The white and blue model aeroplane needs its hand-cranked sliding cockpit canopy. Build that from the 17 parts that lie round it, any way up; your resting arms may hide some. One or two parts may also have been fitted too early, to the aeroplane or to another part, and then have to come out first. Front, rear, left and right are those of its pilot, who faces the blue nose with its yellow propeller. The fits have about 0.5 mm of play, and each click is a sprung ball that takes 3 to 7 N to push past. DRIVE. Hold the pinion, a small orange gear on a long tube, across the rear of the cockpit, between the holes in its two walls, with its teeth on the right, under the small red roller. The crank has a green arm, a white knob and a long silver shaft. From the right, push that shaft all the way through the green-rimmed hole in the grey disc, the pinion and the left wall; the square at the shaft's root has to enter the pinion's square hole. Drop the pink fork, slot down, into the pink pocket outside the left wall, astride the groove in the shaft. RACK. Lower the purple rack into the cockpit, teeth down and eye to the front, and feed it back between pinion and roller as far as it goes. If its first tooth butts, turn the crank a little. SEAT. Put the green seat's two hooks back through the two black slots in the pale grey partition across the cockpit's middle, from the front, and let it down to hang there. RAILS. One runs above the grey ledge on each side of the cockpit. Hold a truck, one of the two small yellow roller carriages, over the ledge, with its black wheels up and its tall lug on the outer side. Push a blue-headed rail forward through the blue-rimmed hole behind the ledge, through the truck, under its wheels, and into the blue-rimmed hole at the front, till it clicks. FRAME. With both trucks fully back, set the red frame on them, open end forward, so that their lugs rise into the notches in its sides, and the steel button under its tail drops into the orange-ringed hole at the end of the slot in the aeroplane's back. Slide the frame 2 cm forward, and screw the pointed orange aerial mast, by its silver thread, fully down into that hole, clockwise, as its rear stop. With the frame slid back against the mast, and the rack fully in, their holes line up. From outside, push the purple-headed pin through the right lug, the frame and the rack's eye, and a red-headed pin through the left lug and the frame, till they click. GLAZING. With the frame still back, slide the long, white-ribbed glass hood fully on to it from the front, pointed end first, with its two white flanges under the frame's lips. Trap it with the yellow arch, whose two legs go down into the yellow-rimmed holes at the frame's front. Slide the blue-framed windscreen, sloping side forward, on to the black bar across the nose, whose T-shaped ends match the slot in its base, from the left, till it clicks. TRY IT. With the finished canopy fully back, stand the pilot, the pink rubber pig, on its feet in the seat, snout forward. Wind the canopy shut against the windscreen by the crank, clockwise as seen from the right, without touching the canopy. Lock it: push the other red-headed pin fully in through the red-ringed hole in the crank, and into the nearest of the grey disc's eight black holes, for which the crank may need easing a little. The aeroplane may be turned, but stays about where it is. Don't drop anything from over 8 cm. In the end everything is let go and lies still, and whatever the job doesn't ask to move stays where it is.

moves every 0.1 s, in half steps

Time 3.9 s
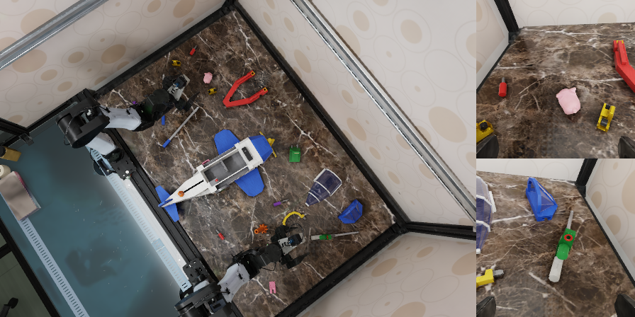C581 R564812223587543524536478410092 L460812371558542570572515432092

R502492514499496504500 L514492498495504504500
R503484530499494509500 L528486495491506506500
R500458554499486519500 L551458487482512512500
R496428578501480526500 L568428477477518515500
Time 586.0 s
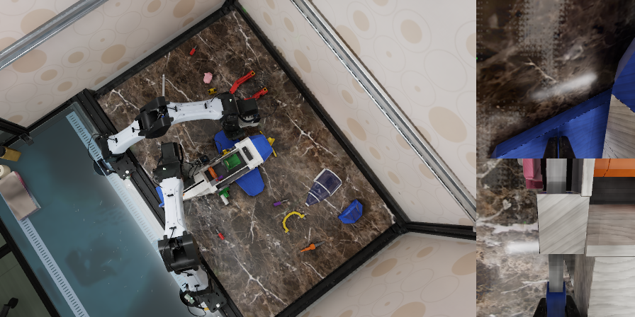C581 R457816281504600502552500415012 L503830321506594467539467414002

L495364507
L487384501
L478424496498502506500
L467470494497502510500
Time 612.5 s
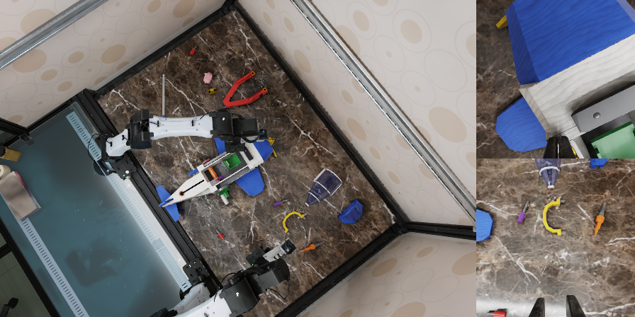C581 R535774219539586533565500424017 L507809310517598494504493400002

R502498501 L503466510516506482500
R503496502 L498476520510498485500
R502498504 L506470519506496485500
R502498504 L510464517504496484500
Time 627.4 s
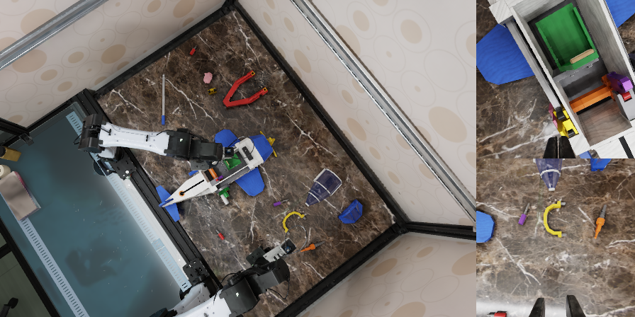C581 R535774219539585534565501424017 L481800297522598500505499400002

L545474567496458499500
L552470592492438501500
L547470617489420505500
L534472630488410506500
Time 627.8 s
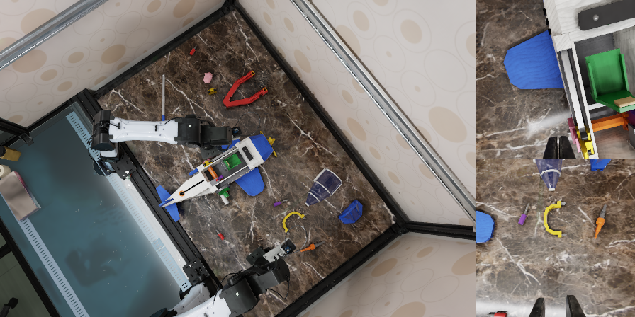C581 R535774219539585534565501424017 L488796309520598502534495406002

L518482636487402508500
L507492638487400511500
L499506639486400512500
L496516640486400512500
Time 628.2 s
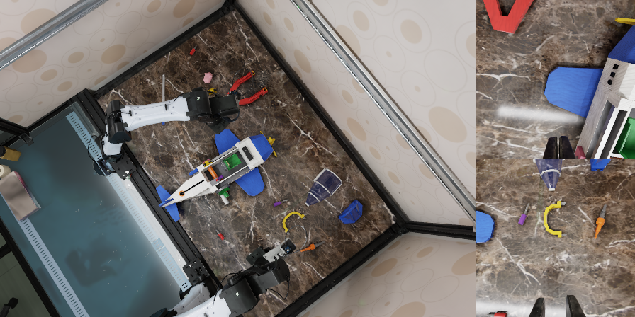C581 R535774219539585534565501424017 L490795330514599504574492433002

L489534639487398511500
L486544640487398511500
L481548622489408509522
L482546608493420507522
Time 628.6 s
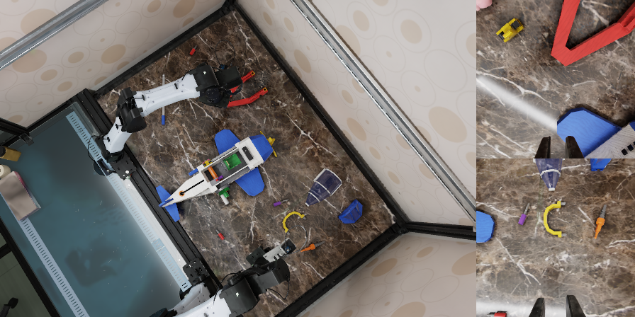C581 R535774219539585534565501424017 L488803350506600502597495476017

L477544594494428505529
L478540590495434504518
L475542593498434503527
L473546596497434505518
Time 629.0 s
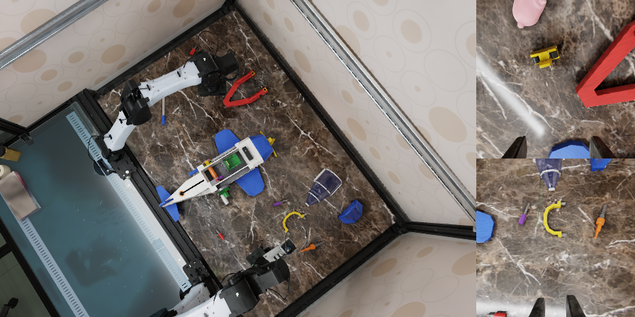C581 R535774219539585534565501424017 L483810362501600499600499509053

L475558583498444503510
L480566572500454503500
L489558546502470501500
L498552530503482500500
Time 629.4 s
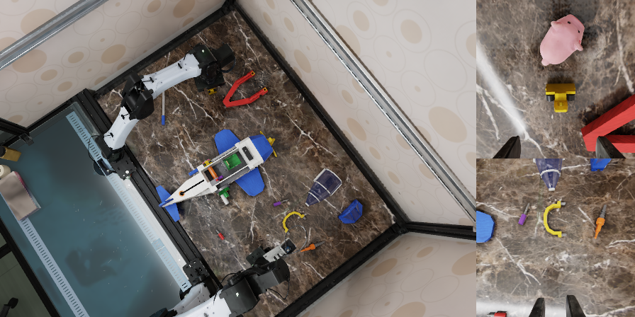C581 R535774219539585534565501424017 L480818369499600498596501529058

L503540524504490498500
L503530524504492498500
L503518524504494498500
L501514523504496498500
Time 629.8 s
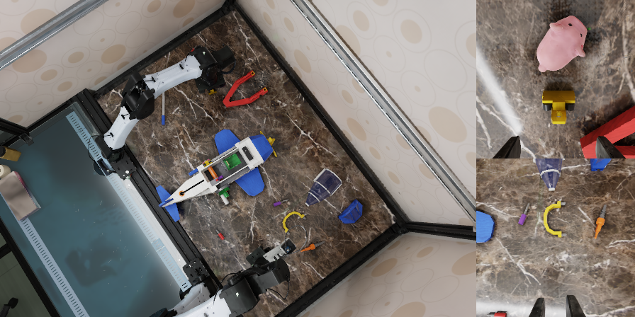C581 R535774219539585534565501424017 L480821370500600498595500531058

L498514520
L498512520
L498508520
L498508520
L498508520
L498508520
L498508520
L498508520
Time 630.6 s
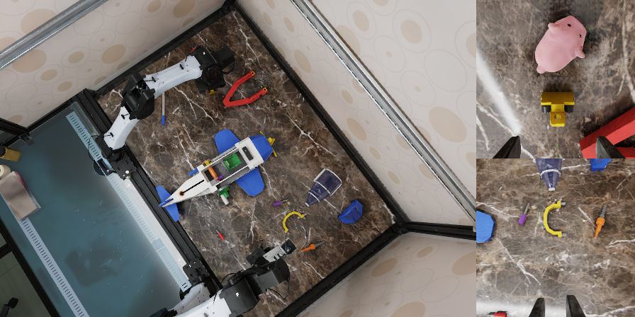C581 R535774219539585534565501424017 L480821370501600498595500531058

L498508520
L497506518
L499502512
L503496510
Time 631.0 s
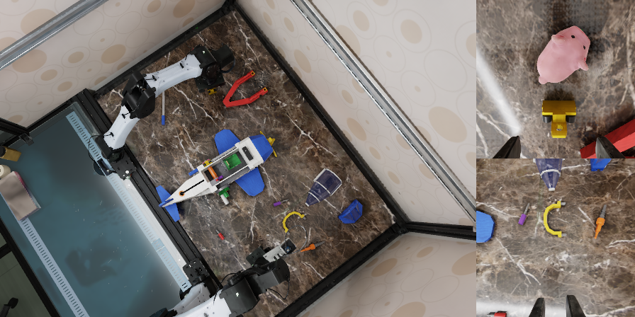C581 R535774219539585534565501424017 L480823371500600498595501532058

L503496507
L503496507
L503496507
L503496507
L503496507
L503496507
L503496507
L503496507
L503496507
L501496506
hold
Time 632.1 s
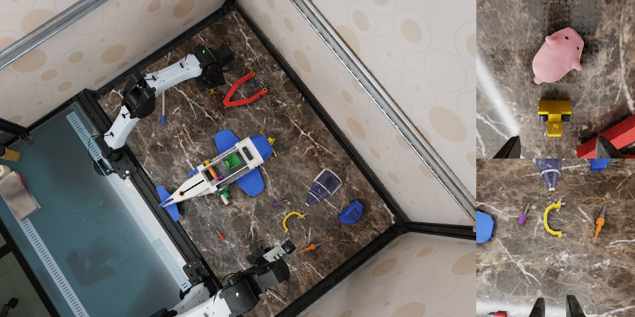C581 R535774219539585534565501424017 L480822372501600499595499532058

hold
hold
L496512502503498502500
L496524499
L495540497505498503500
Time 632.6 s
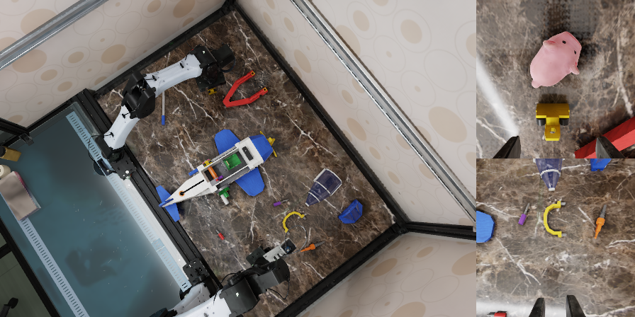C581 R535774219539585534565501424017 L480824373501600500595499532058

L493548493
L497544493
L502534497504498501500
L502530497
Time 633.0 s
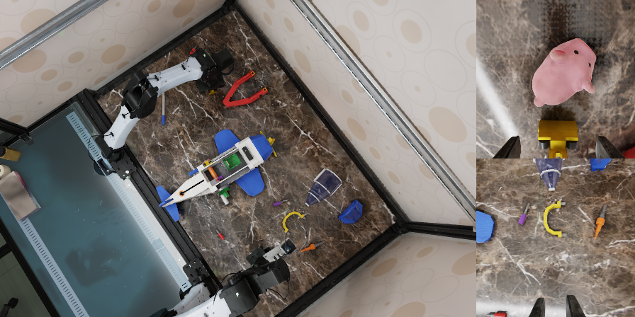C581 R535774219539585534565501424017 L479829373500600502594499533058

L498530496
L496530495
L496530492
L496530492
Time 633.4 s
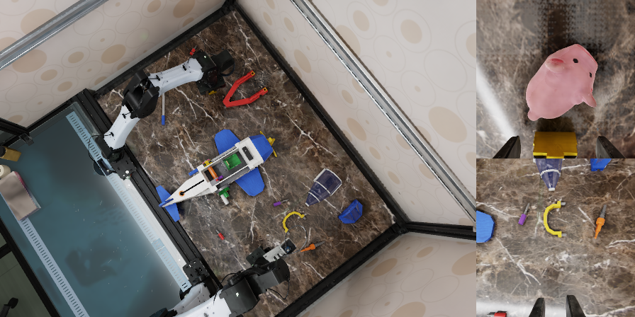C581 R535774219539585534565501424017 L480832373500600503594499534058

L496528492
L494524491
L495518489
L495514489
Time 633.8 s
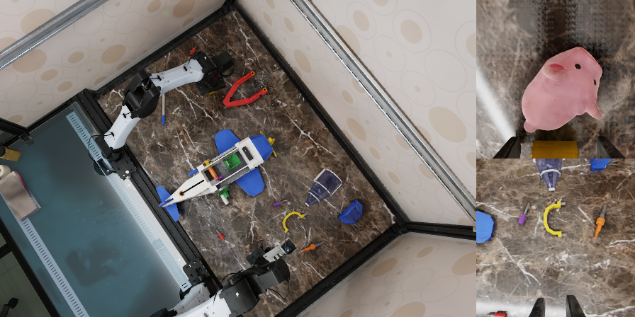C581 R535774219539585534565501424017 L480834374501600503594499534058

L494512491
L494512491
L493512490
L494512488
L493512490
L493512490
L493512490
L494512488
L494512488
L493512490
L493512490
L493510490
L494508491
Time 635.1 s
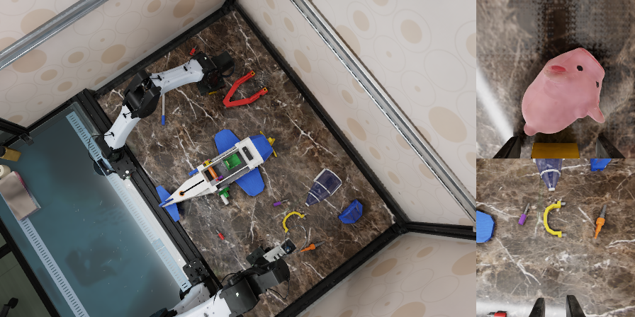C581 R535774219539585534565501424017 L480834373500600503594499534058

L494508491
L496506492
L496506492
L496506492
L496506492
L496506492
L497504493
L497504493
L497504493
